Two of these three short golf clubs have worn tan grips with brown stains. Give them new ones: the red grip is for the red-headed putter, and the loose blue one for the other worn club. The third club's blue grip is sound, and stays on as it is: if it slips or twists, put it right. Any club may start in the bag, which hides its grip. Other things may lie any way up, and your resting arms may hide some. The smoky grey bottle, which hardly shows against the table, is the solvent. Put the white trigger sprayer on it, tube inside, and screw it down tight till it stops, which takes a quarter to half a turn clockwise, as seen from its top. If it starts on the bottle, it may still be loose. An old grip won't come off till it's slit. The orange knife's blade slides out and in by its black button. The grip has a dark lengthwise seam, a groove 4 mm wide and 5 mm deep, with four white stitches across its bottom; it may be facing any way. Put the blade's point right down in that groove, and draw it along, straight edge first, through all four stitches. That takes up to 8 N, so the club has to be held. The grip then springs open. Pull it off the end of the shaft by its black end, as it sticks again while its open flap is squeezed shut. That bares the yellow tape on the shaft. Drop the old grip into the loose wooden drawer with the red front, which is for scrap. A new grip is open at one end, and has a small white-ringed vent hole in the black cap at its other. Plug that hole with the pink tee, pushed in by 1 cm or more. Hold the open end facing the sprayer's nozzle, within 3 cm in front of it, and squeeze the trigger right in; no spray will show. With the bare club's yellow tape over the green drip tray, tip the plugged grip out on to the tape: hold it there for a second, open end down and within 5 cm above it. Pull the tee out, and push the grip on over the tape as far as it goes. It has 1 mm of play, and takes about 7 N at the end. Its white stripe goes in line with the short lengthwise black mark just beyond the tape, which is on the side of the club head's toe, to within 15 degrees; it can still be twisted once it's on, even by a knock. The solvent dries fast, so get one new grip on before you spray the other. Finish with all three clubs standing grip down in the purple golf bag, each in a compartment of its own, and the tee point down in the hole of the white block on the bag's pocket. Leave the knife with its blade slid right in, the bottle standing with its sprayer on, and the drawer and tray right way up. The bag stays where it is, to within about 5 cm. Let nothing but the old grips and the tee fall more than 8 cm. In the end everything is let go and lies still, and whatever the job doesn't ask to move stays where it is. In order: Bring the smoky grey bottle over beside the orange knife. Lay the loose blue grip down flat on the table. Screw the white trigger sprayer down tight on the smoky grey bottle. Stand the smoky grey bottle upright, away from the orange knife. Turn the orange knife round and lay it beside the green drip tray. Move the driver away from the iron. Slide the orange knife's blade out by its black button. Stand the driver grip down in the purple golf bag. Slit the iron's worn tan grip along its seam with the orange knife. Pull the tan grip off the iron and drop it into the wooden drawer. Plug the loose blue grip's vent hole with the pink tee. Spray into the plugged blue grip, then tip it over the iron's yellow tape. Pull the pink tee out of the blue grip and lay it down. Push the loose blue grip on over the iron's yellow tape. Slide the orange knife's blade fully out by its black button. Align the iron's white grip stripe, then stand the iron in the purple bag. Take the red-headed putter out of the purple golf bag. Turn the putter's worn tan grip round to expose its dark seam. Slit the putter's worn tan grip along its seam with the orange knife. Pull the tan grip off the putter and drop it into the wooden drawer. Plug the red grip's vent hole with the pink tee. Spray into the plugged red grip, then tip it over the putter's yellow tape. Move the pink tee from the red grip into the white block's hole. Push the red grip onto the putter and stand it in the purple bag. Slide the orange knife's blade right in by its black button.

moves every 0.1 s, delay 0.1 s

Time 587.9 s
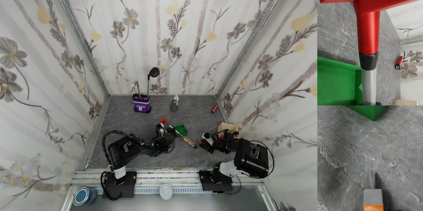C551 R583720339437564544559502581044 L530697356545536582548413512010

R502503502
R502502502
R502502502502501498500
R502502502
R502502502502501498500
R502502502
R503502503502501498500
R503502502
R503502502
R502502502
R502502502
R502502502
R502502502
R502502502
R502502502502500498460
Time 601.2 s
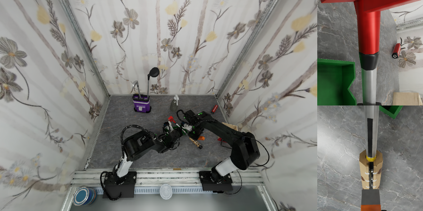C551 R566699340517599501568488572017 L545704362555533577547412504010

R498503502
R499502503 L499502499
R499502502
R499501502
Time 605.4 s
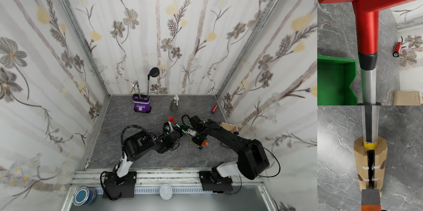C551 R574707334514599503569488572017 L545704361556533576547412504010

R513500487497499497490
R511499489498499498490
R509498491
R510498490
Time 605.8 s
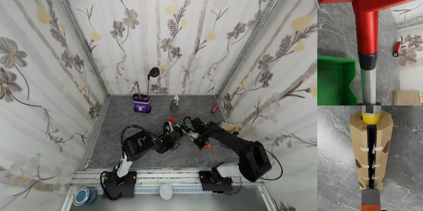C551 R576708332515599502568488572017 L545704361556533576547412504010

R511499488
R513500487497500497490
R514501486497501497490
R514501486496501496490
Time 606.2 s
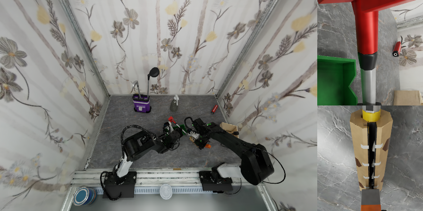C551 R576708332512599505568488572017 L545704361556533576547412504010

R514500486496501496490
R513500486495500495490
R513500487495500495490
R512500487495501495490
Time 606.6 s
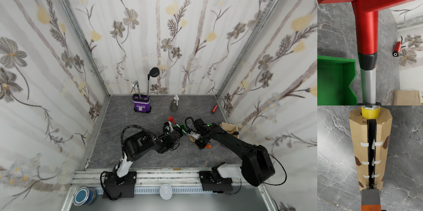C551 R577708331512599505568488572017 L545704361556533576547412504010

R512500487495501495490
R513500487495501495490
R512500487495501495490
R512500487495501495490
R512500487495501495490
R512500487495501495490
R512500487495501495490
R512500487495501495490
R511499487495501495490
R506498494
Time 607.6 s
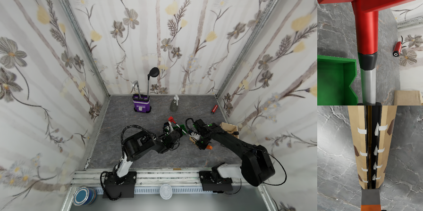C551 R580709328516599500568489572017 L545705361556534576547412504010

R499497501
R499497501
R499497501
R499497501
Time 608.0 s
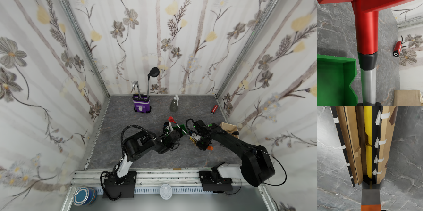C551 R580709328516599500568489572017 L545705361556534576547412504010

R499497501
R499497501
R499497501
R499497501
R499498502
R499498502
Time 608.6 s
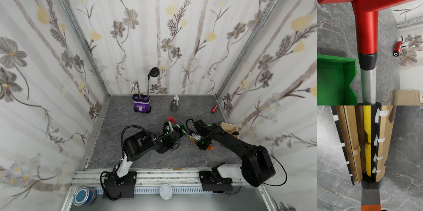C551 R580709328517599500568488572017 L545705361556534576547412504010

R498499502
R498499502
R500486498
R502474495501500502490
R499472500505501507490
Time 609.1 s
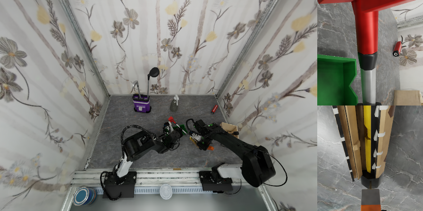C551 R582706325519598498568489573017 L545705361556534576547412504010

R493476511509502513490
R487486522513503518490
R481492530516502523490
R477495538519501526490 L497487506498502500490
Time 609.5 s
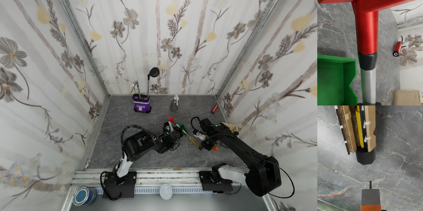C551 R584700326511599503573489568017 L545705361556534576547412504010

R475497543521499528490 L493475511496504499490
R476501545521497528490 L493476510496504499490
R476503546522495528490 L499478504498504497490
R478507546524493529490 L502476506495508493490
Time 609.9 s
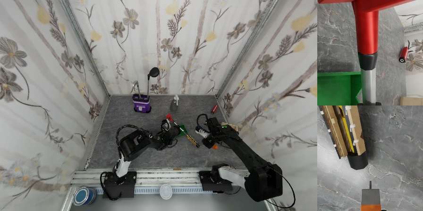C551 R582702332492599514578497563017 L539703366551540576552415509010

R480508546526491529490 L498471512491512490491
R482509544527490529490 L492469523489510490490
R484506543529489527490 L490464532491507489491
R484500539527489522490 L502466520494507489491
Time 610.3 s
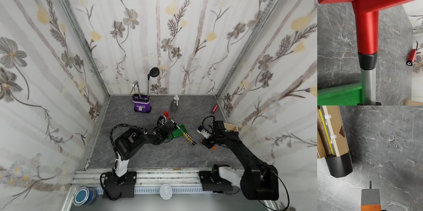C551 R582710336471592525577507563017 L532702375552547571553417517010

R486497535528489520490 L506472517495505490491
R488494533530489519490 L504476521496503491491
R491494529527490517490 L505475521497502491491
R492494526528490516490 L507480523498499490491
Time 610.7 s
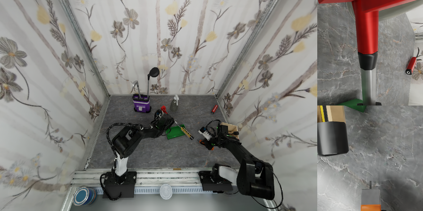C551 R582715338457583535574510566017 L529698382552550569552417521010

R493493525531490515490 L511490519497497491491
R493500523528491512490 L525501506497497491491
R492503522524492509490 L533505498498496490491
R493496525521492506490 L530500496499496490491
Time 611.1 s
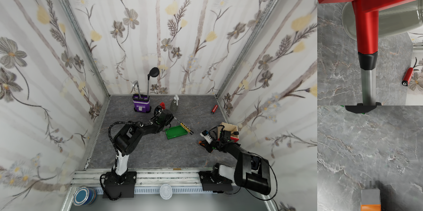C551 R581720338448574543571510570017 L530700387548552571551418526010

R495493524519494503490 L533494491501497489491
R497496518515496502490 L530487493502497487491
R497498515512497502490 L527485495503497487491
R498499513510497502490 L526486495503497486491
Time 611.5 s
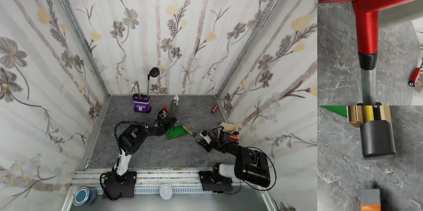C551 R581720342445568548569505572017 L535704383546553571551419528010

R498500510508497501490 L525485497504498486491
R499501508507498500490 L523483498504499486491
R499501506506498500490 L522483499503499487491
R499500506506499500490 L522484498503499487491
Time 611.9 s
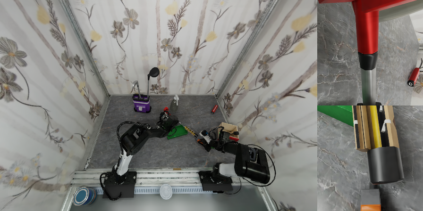C551 R580720343444567549568504573017 L538705382545552573550418528010

R500500505505499500490 L523485497503499487491
R500500505505499500490 L525485496503500487491
R500500505505499500490 L523484497503500487491
R500500505505499500490 L520483499502501487491
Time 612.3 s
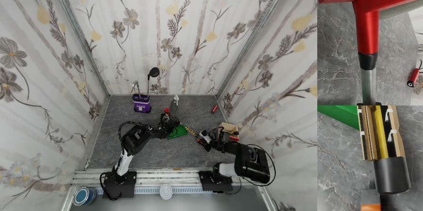C551 R580720343444566549568504573017 L539706381544551574549417528010

R500500505505499500490 L518482500502501487491
R500500505504499500490 L518482501502501488491
R500500505504499500490 L518482501502501488491
R500500504504499500490 L517482501502501488491
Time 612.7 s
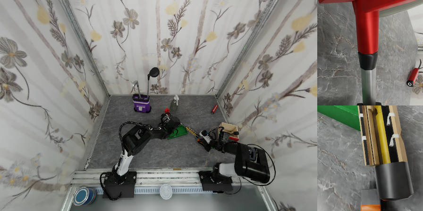C551 R580720343443566550568503573017 L540705381544551574548417528010

R500500504504499499490 L517483500502501488491
R500500504504499499490 L517484500502501488491
R500500504504499500490 L517484500502501488491
R500500504503499500490 L517484500502501488491
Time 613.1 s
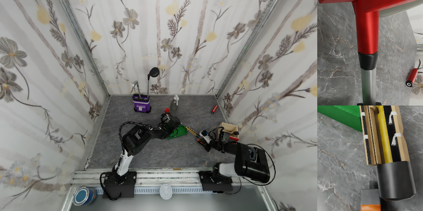C551 R580720343443566550568503573017 L540705381544551574548417528010

R500500504503499500490 L517484500502501488491
R500500504503500499490 L517484500502501488491
R500500504503500499490 L516485500502502489491
R500500504503500500490 L513486500502502491491
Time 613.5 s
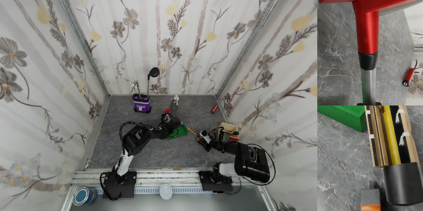C551 R580720343443565550568503574017 L542704381546548575544415528010

R501500504503500499490 L509489500501502494491
R501500504503500499490 L506493500501502496491
R500500504503500499490 L506494499501502497491
R501500504503500499490 L506494499501502497491
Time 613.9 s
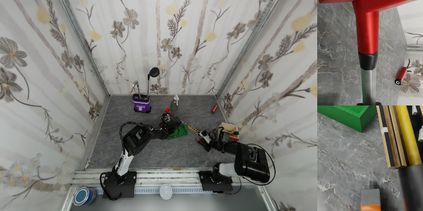C551 R580720343443565550568502574017 L543702381547546575541413527010

R501500504 L505495499500502497491
R501500504 L505495499500502497491
R501500504 L505495499500502497491
R501500504 L505495499501502498491
R501500504 L505495499501502498491
R501500504 L505495499501502498491
R501500504 L505495499501502498491
R501500504 L505495500501502498491
R500500504 L505495500
